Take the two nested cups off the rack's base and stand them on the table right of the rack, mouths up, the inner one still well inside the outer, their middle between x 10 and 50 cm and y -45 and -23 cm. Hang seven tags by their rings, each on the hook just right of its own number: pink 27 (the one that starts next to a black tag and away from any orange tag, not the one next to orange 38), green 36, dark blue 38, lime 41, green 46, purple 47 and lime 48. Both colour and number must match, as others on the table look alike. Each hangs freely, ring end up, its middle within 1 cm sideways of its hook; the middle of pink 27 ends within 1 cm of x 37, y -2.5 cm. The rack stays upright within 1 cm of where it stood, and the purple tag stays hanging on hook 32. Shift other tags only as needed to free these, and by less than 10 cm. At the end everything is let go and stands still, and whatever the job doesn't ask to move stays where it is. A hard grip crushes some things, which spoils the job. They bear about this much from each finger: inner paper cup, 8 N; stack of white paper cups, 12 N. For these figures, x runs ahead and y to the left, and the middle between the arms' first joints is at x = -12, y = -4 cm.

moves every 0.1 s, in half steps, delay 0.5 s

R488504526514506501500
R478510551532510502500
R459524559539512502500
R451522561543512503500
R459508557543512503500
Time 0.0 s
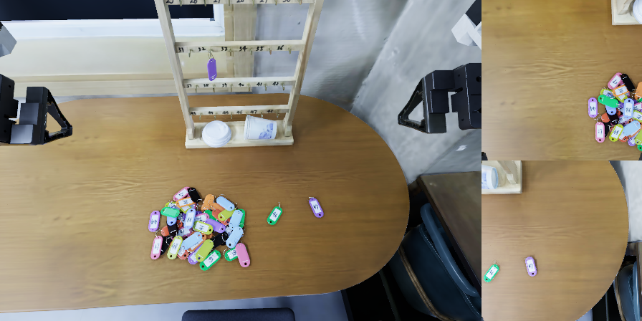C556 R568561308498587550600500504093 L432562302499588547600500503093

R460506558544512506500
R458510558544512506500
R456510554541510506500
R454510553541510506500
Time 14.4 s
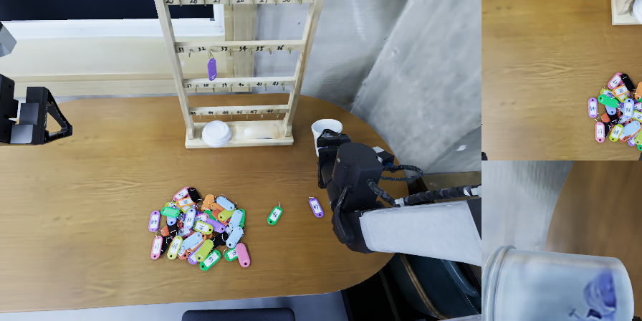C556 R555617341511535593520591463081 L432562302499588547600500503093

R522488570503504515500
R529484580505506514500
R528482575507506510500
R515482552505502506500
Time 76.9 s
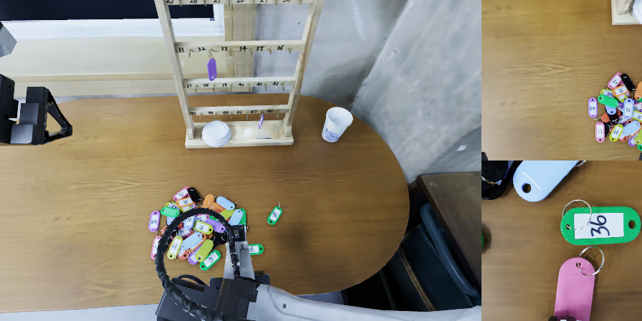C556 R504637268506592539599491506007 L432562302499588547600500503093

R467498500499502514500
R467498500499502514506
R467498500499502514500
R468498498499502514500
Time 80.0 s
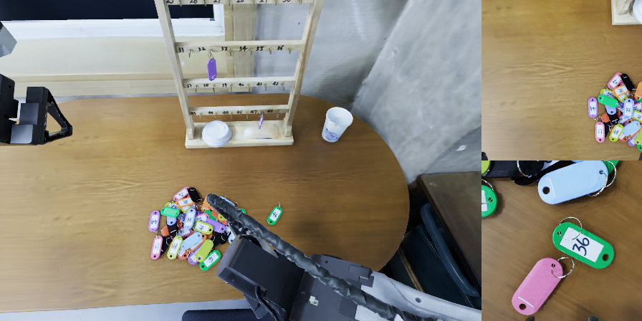C556 R512631272482593532582496557033 L432562302499588547600500503093

R487466520516430522500
R487468517516430522500
R491470515514430521500
R493470515514432521500
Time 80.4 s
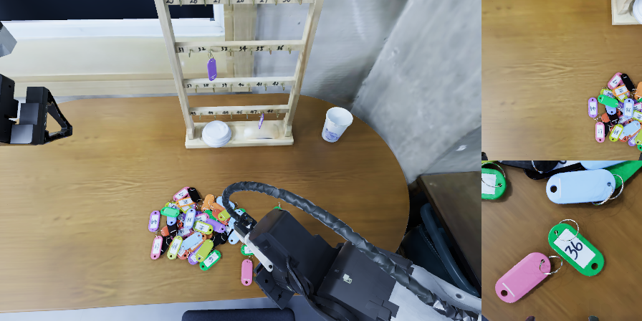C556 R515630275469592523563501578033 L432562302499588547600500503093

R493464519516432522500
R489458524519432522500
R490460523517434521500
R488464516517448518500
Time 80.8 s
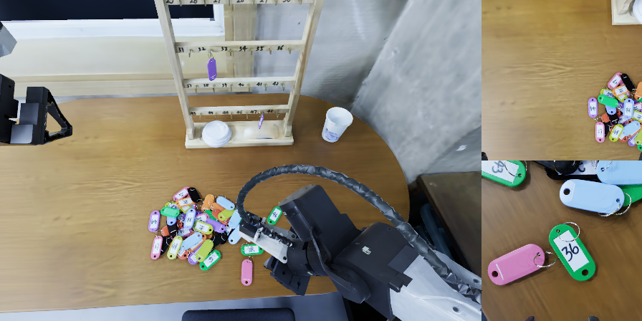C556 R517630277459590515543504590033 L432562302499588547600500503093

R489468517515462517500
R491468518512472514500
R492470527510480513500
R492470529509482512500
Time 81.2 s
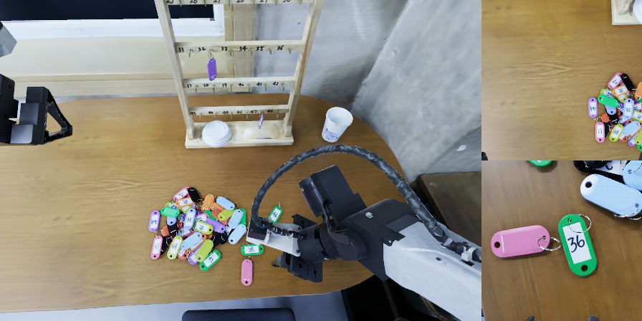C556 R520630279452588501512506599033 L432562302499588547600500503093

R494470528509484512500
R493472522509488512500
R489472517510492510500
R489472514508496509500
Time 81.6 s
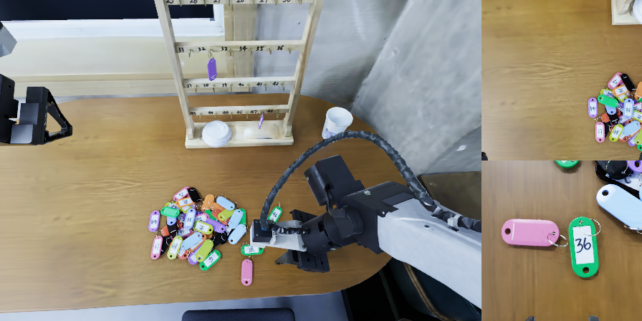C556 R520629280449586495498505600033 L432562302499588547600500503093

R489474514508498509500
R489474514508498509500
R488474516508498509500
R489474514507498508500
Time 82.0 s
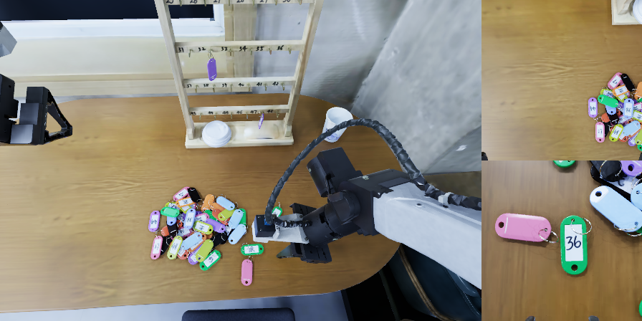C556 R521629282448585492492504600033 L432562302499588547600500503093

R493480512505500506500
R495488506
hold
hold
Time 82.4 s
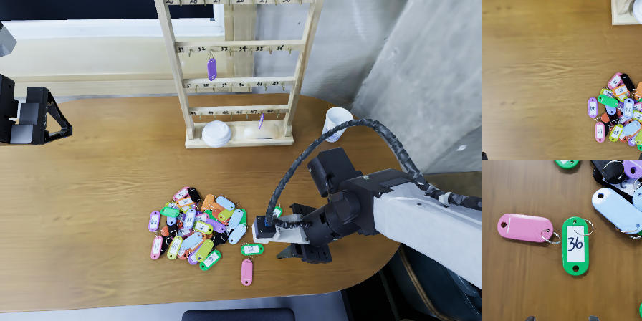C556 R521628282447585492491504600033 L432562302499588547600500503093

hold
R478518506504502505500
R459530511505502509500
R447542512506502512500
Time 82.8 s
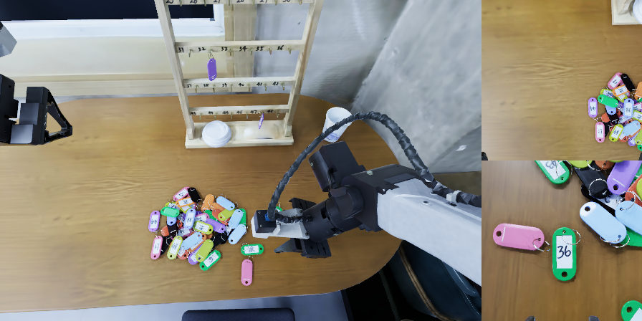C556 R520626284445583494490501600033 L432562302499588547600500503093

R448546508503504512500
R459540511501506511500
R474534505500504507500
R487530497
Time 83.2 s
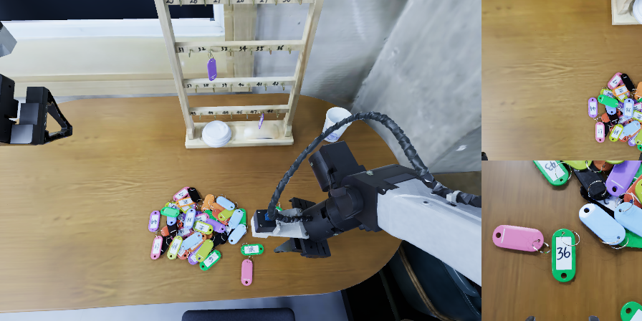C556 R519626284444583495491500600033 L432562302499588547600500503093

R496532489496500499500
R499532482492498497500
R499526484494498495500
R501528483495500496500
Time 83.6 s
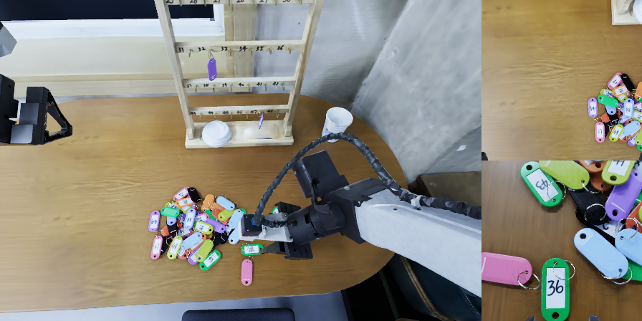C556 R512631286439579497491497600033 L432562302499588547600500503093

R502530484495500496500
R503534482492500497500
R503530487492500497500
R503526487495500496500
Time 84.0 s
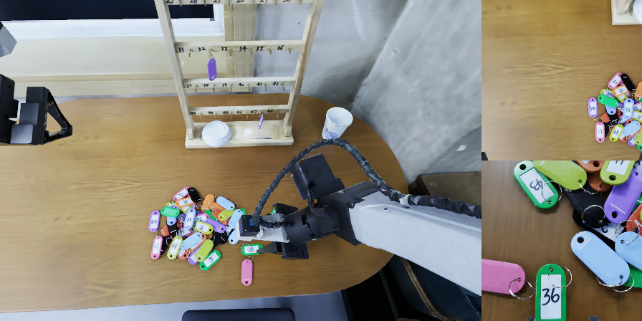C556 R511633285439579496491497600033 L432562302499588547600500503093

R501520488
R501518488
R501518488
R501518488
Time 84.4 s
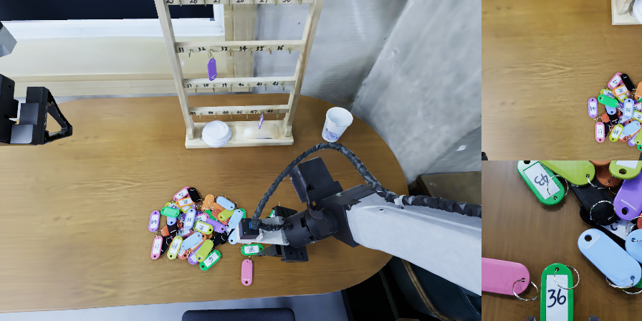C556 R511635284440580495490499600033 L432562302499588547600500503093

R501516488
R501510496
R501506498
R504506498
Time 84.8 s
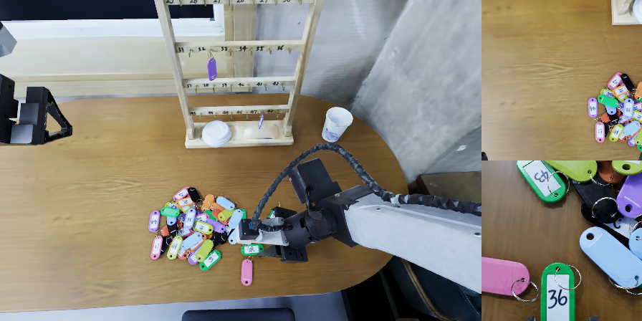C556 R511636284440580495490499600033 L432562302499588547600500503093

R504506498
R504506498
R504506498
R504506498
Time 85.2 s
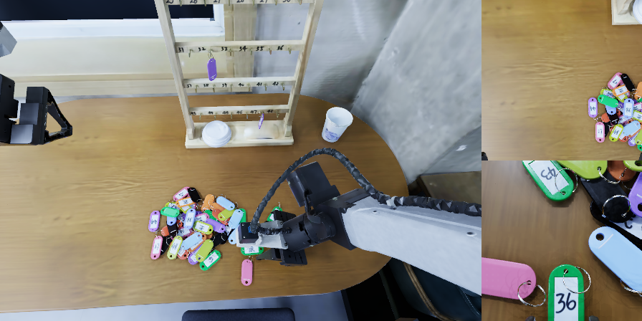C556 R511637283440580494490500599033 L432562302499588547600500503093

R504506498
R504506498
R504506498
R504504498
R504504498500500497495
R504506498498500496495
R504504498500500497492
R506504499500500497492
R506504499500500497492
R506504499500500497492
R506504499498500496492
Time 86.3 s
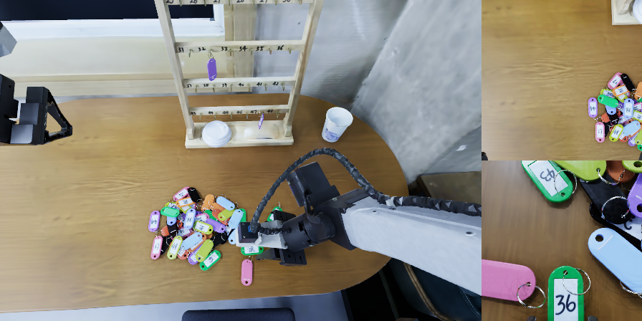C556 R511637283439579494490500600031 L432562302499588547600500503093

R506504499498500496492
R506504499500502497495
R504504501500502497506
R504504501
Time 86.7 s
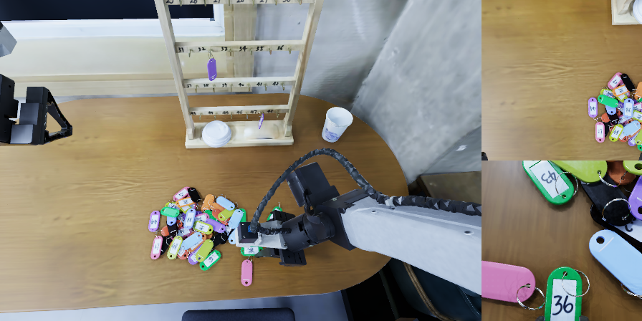C556 R511637283439579493490500599021 L432562302499588547600500503093

R506504499
R506504499
R506504499
R506504499
